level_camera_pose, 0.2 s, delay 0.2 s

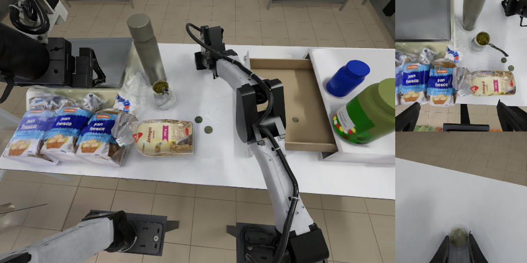R 3 550 618, -25 62 74, 96 7 27, 21. L -240 253 244, 3 88 47, 100 -1 -6, 92. Camera 566, -3 90 44, 100 3 0
R501638405475562574596507527021 L440563311503588547600499494092

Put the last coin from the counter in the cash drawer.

R500632407474557578596506528017
